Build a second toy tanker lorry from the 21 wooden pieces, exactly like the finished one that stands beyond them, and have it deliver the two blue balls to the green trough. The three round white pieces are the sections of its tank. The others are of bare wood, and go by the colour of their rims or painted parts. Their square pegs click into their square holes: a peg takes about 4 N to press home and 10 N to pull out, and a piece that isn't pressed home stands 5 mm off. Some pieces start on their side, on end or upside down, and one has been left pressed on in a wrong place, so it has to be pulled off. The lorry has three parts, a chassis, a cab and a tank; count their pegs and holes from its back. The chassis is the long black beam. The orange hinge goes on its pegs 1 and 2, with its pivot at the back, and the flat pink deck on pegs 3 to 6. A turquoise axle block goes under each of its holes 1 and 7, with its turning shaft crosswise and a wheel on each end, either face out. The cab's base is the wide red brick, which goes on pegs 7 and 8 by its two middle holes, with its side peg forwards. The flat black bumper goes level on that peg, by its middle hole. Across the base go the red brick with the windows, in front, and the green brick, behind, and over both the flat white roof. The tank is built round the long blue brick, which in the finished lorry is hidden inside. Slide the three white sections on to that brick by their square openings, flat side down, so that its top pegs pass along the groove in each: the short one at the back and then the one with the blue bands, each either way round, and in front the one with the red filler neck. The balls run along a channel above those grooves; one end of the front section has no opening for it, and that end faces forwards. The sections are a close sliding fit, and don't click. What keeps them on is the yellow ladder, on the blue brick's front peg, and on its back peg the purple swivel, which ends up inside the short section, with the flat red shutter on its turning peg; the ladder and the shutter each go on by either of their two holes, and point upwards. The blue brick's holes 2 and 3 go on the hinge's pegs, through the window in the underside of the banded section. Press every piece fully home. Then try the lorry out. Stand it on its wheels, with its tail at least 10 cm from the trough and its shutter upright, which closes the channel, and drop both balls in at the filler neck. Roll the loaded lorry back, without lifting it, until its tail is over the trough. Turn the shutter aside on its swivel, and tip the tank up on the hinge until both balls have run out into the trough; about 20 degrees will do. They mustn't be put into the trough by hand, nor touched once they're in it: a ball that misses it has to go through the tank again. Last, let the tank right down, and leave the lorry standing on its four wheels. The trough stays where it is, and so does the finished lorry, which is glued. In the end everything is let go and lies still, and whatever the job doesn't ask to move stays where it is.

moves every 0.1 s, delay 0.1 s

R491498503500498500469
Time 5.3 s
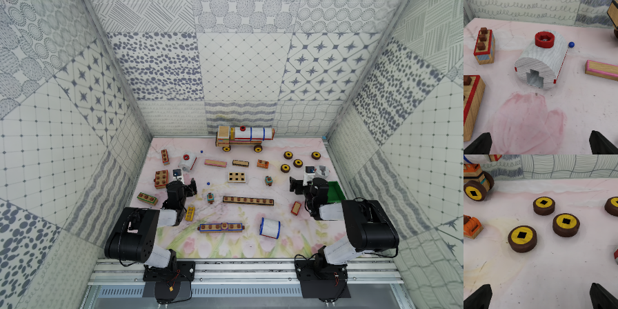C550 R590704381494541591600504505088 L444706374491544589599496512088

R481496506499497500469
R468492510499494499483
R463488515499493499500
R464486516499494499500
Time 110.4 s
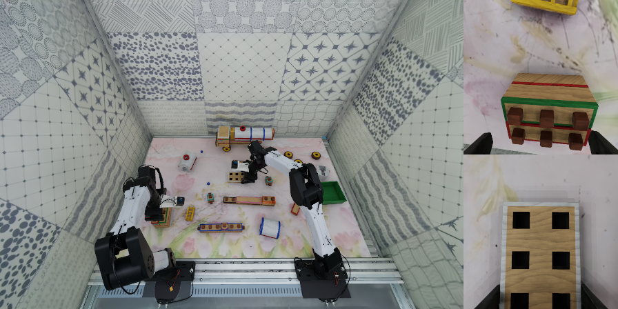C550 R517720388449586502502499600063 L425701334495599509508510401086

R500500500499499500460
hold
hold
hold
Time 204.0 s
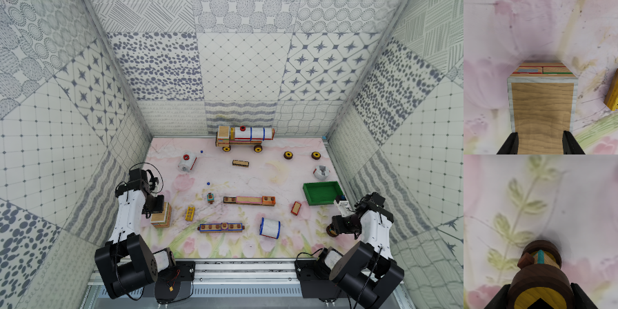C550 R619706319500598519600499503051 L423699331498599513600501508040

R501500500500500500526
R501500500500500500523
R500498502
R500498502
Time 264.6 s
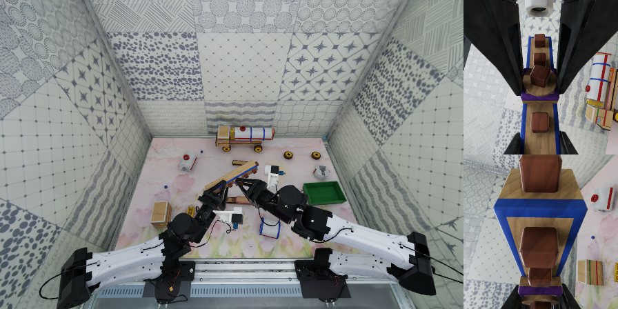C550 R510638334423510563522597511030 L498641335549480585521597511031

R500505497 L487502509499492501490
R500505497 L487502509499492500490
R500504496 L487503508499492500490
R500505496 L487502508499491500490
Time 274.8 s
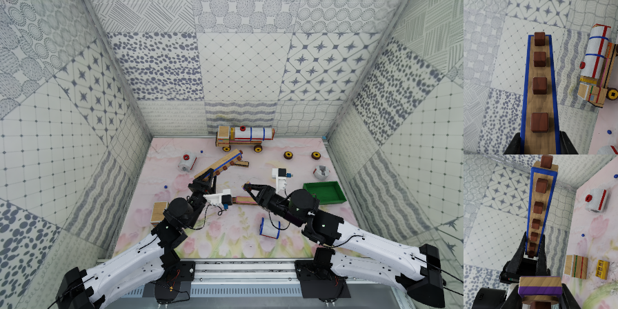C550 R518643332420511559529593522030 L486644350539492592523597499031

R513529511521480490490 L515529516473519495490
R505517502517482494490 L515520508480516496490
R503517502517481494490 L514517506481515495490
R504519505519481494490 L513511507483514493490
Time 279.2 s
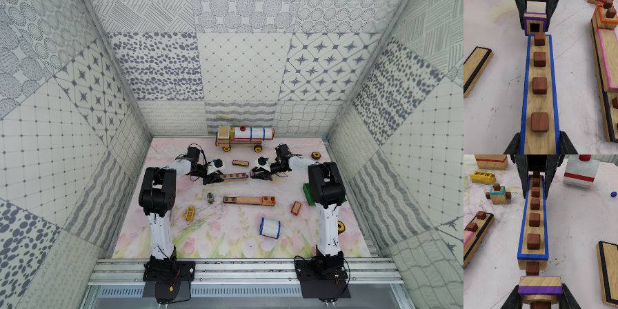C550 R529707384408539496494495600030 L493709380583556507508499400031

R499508493494500499490
R499502495497500500490
R500499498 L499499502
L500499502
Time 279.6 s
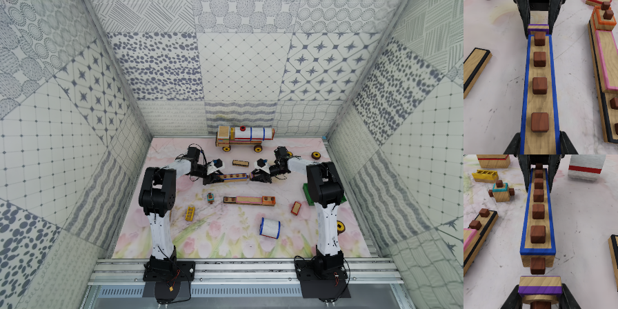C550 R529710382408539494494500600030 L493709380583556506508499400031

hold
R501498500
R501498500 L499499502
R500498500 L499499502
R500498500
R500498500
R500498500
R500497501
R500497501
R500497501
R499494503
R498490504501501501490
R498490504
R498491504
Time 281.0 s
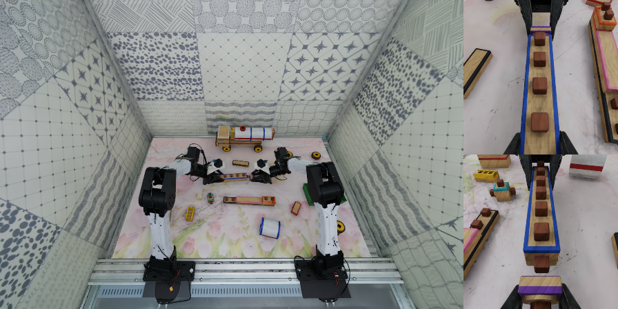C550 R529710382408540494494501600030 L493708380583556506508499400031

R498491503
R498491503
R498491503
R498491503
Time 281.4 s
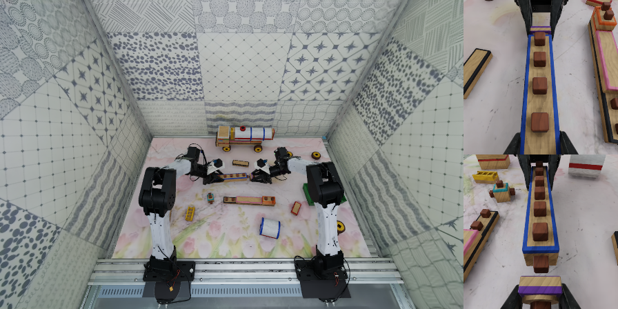C550 R529710382408540494495503600030 L493708380583556506508499400031

R498491503
R499492502
R499494502
R499497501
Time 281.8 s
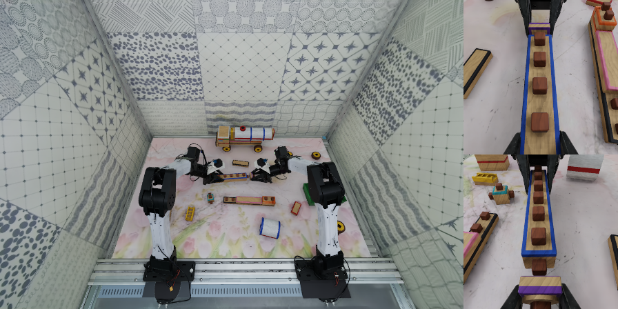C550 R529708382408539495495501600030 L493708380583556506508500400031

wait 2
R498499501
R497499502502500500490
R497499501
R498500501
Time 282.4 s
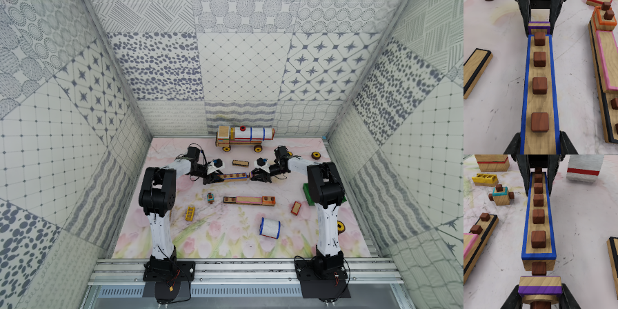C550 R528708383408539495495500600030 L493708380583556507508500400031

R499500500500500499490
R499501499
R498501498500499499490
R498501497
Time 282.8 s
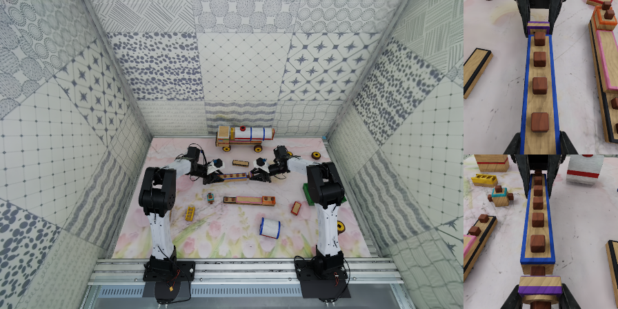C550 R527707383408539495494499600030 L493708380583556507508500400031

R497501497
R496501496
R497501496
R497501497
R497502496
R497502497
R498502497
R498502496
R499502497
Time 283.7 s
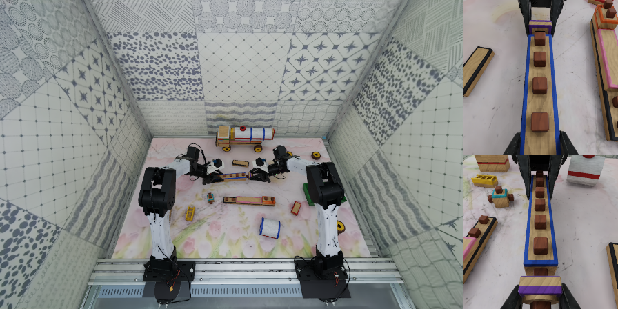C550 R527707383408539495494499600030 L492709381582556507509500400031

R499503497
R499503498
R499503498
R500502498
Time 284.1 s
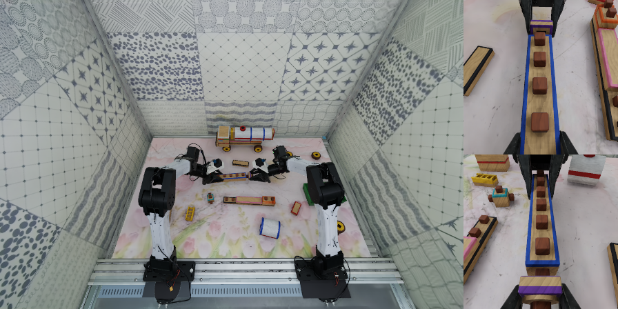C550 R527707382408539495494498600030 L492709381582556507509500400031

R500501498 L502499499
R500501499
L502499499
L502499499
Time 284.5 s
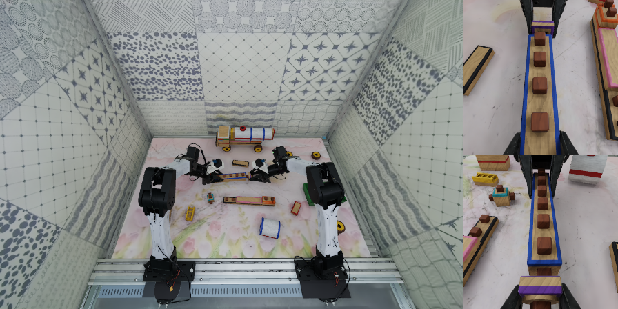C550 R527708382408540495494499600030 L492709381582557507509500400031

L502499499
R502501503
R504503506500501501490
R505503508
R507504511501502502490
R508505511501502502490
R505505509
R502505507 L500500498
R502505506 L500500497
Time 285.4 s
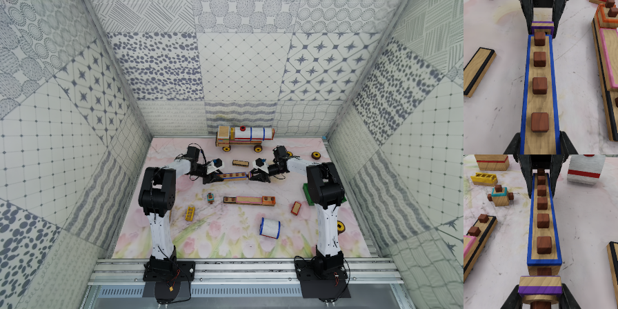C550 R527707382408539495494498600030 L492708381582556508509501400031

R502505506 L500500497
R502506505 L500500497
R502506505 L500500497
R502505505 L500500497
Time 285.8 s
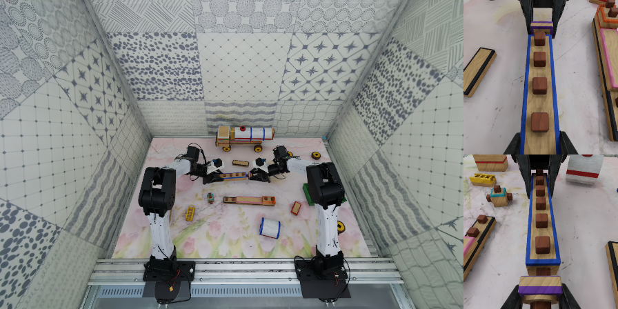C550 R527707383408539496495499600030 L492708381582556508509501400031

R502506505 L500500497
R502506504 L500500498
R502506502
R502506501
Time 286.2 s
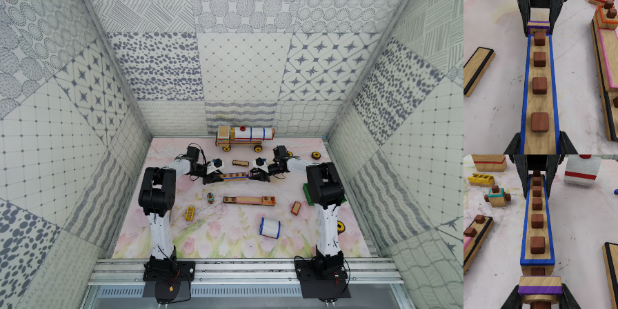C550 R527708384408538496495497600030 L492709381582556507509500400031

R502504501
R502503500
R502502500
R502501500
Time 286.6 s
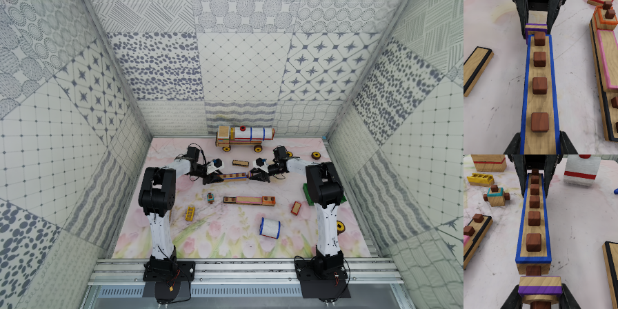C550 R527708384407538496495497600030 L492708380583556507509499400031

R502501500
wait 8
R503499501
R505499502499500500490
R507498502
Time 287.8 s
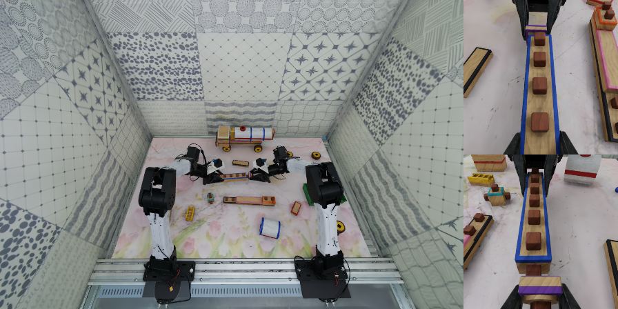C550 R527709384408538496495499600030 L493708380583556507508499400031

R504498501
R500496499500499501490 L498501501
R499496500 L498501501
R499495500 L498501501
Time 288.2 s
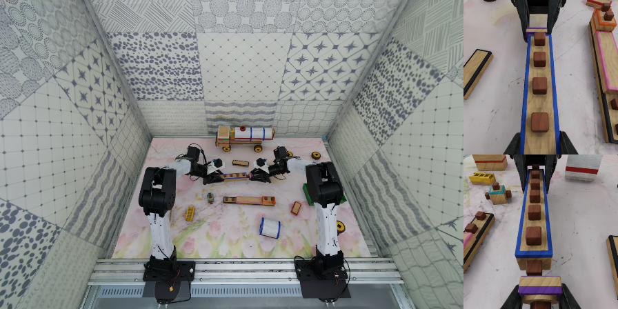C550 R528709383408538495495501600030 L493708380583555507508500400031

R499495501 L498501501
R499495501 L498501501
R498495501 L498501501
R499495502 L498501501
R499495502 L499501501
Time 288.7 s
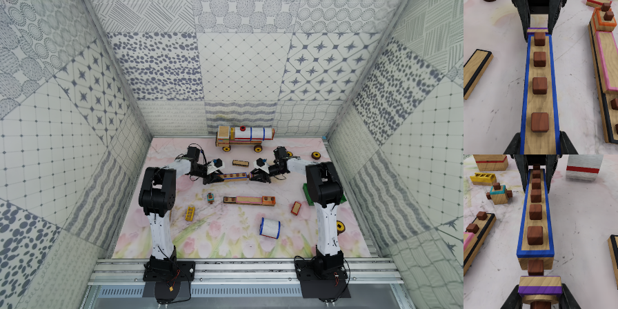C550 R528709383408538495495501600030 L493708380583555507508500400031

R499496501
hold
hold
hold
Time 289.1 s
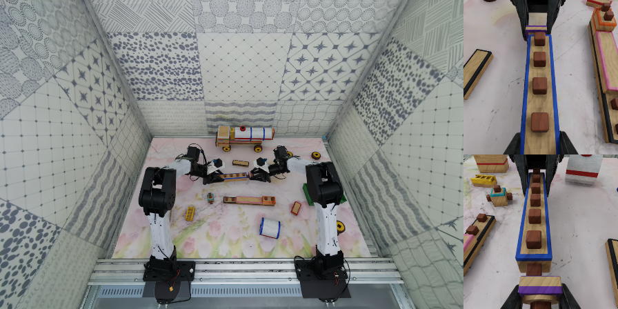C550 R528708384407537495494500600030 L493708380583555507508500400031

hold
R503499500500500499490
R506499501500501498490
R507498502
R505497502
R502497501500500498490
